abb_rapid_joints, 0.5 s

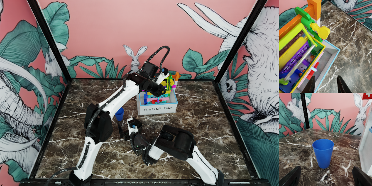R joints 63 136 54 80 34 3, 320 111 81, 88 48 -1, 48 -88 -3, 90. L joints -37 128 127 -47 15 5, 443 -84 222, 35 -60 -71, -77 -62 14, 35. Camera -136 48 887, 64 -1 -76, 0 -100 1
T_ROB_R: MoveAbsJ [62.9,135.6,54.3,80.1,34.1,3.4], vmax, fine, tool0;
T_ROB_R: g_MoveTo 89.5;
T_ROB_L: MoveAbsJ [-36.5,128.0,127.2,-46.5,15.1,5.1], vmax, fine, tool0;
T_ROB_L: g_MoveTo 35.4;

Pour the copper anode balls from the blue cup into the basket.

T_ROB_R: MoveAbsJ [63.5,132.4,53.3,80.7,34.8,3.7], vmax, fine, tool0;
T_ROB_R: g_MoveTo 90.0;
T_ROB_L: MoveAbsJ [-36.3,127.9,127.2,-46.5,15.1,5.0], vmax, fine, tool0;
T_ROB_L: g_MoveTo 35.7;
